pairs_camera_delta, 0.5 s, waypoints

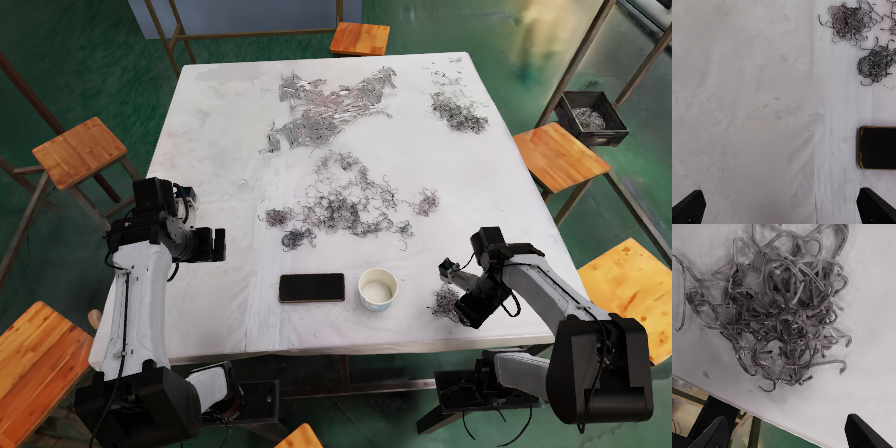R 324 206 849, 4 59 81, 76 -54 36, 72. L -290 54 775, -1 16 99, 100 -6 2, 94. Camera 868, -2 -57 -82

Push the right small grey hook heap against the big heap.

R: position x=+4 y=+17 z=+5 rotation rx=+0.3 ry=-1.2 rz=-0.7 grip=+1 | L: position x=+0 y=+0 z=+0 grip=+1
